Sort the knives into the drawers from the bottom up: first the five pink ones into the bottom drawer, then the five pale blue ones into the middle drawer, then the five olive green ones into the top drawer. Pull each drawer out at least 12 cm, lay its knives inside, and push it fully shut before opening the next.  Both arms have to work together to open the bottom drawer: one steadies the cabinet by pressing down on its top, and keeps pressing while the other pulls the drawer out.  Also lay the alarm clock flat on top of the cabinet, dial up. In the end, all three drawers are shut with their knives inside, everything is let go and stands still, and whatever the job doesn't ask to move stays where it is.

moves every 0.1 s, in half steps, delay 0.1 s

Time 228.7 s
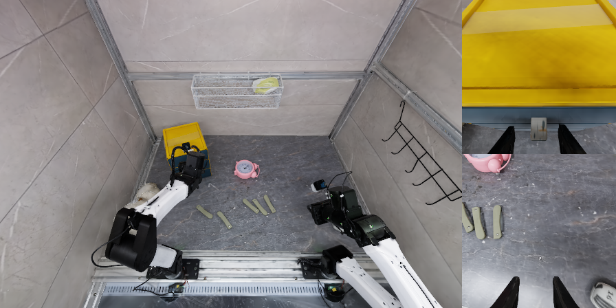C550 R582680330484577562597499526033 L450677385468553579593503535042

L503494512
L501492513505502496500
L501492513505502496500
L501492513505502496500
L502494510
L503496507
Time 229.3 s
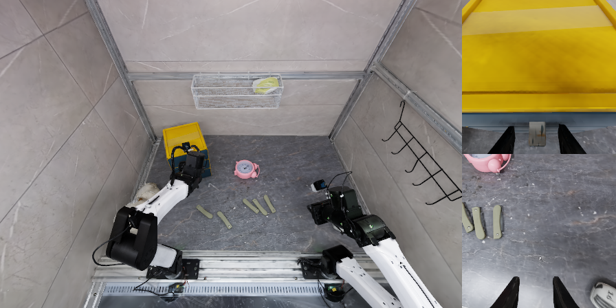C550 R582680330484577562597499526033 L450677386469552579594502535042

L502494506
L502494504
L501494502
L501496502
L501494502
L501494502
L501496502
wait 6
L500498500500500500465
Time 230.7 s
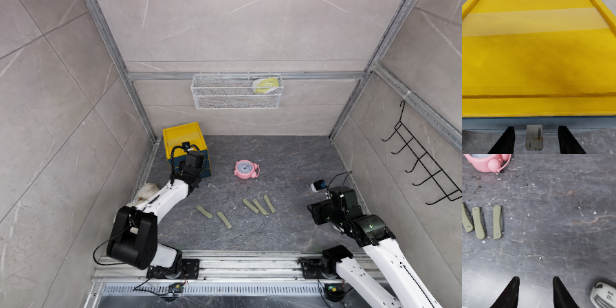C550 R582680330484577562597499526033 L450676386470552580594501534042

L500498500500500500465
L500498500500500500483
L500498500500500500494
L498500490500498500494
L498500479500496500494
L501504456498494501490
L502506432496490502490
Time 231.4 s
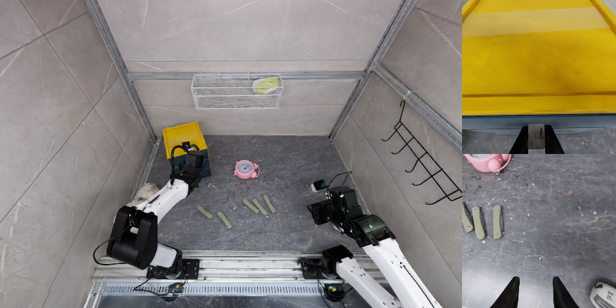C550 R582680330484577562597499526033 L450676386470552580594501534014

L508506404496490502490
L511508390497488503490
L508508384497488503490
L506506385500488504490
L505504392500490504490
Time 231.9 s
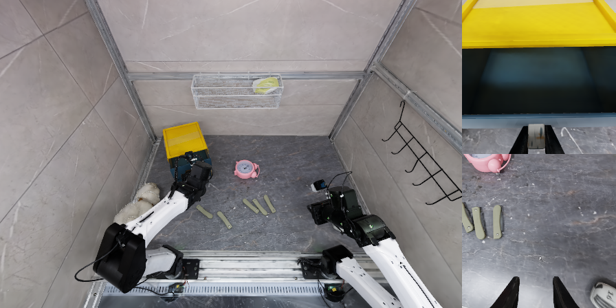C550 R582680330484577562597499526033 L456676370470553579594502535014

L506502400502492504490
L508500419503494503490
L509498433503496503490
L506496452505498502490
L503494466505500502490
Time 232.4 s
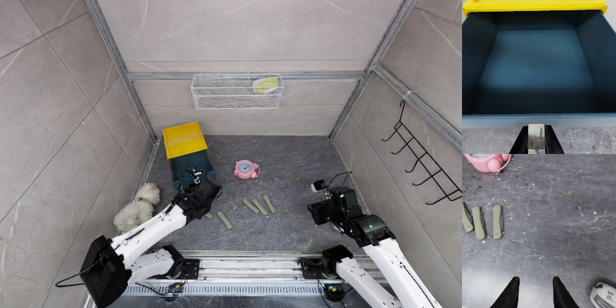C550 R582680330484577562597499526033 L462676354470553579594502535014

L498492479
L496492486
L496492491
L494492492
L494492492
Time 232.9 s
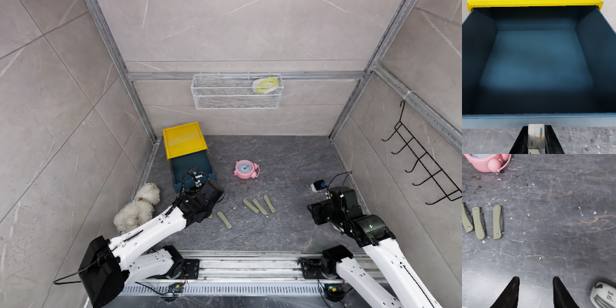C550 R582680330484577562597499526033 L463676353470553579594502535014

L494492492
L495494493
L495494498
L496494502
L496494502
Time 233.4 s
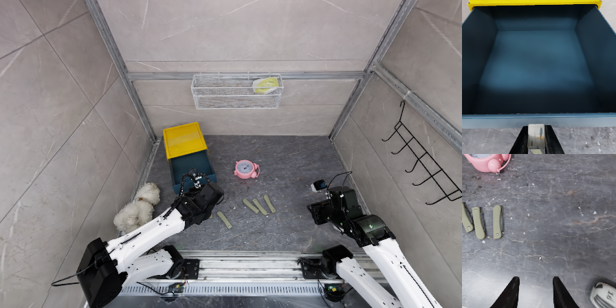C550 R582680330484577562597499526033 L462676351470553579594501534014

L497494503
L497494503
L497494503
L497494503
L497494503
L497494503
L497494503
L496496502
L496496502
L496498502
